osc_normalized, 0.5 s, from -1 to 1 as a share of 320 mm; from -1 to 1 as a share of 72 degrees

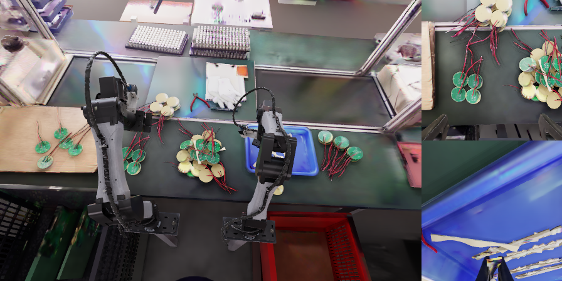R 351 -249 52, -2 -13 -99, 90 -43 4, 10. L 270 242 301, 46 -1 -89, 0 -100 1, 93. Camera -160 -32 964, 50 2 -87, 7 -100 2

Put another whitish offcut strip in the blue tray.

[-0.004, 0.004, 0.002, 0.004, 0.005, -0.001, 1.00, 0.000, 0.000, 0.000, 0.000, 0.000, 0.000, -1.00]
